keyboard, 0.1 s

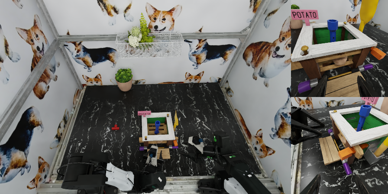R 199 780 300, -87 41 29, 32 1 95, 61. L 43 783 287, 29 24 93, 96 -7 -28, 51. Camera 891, -1 76 64, 100 1 0

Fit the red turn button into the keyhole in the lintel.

L> a11 r11 w1 k3 x1
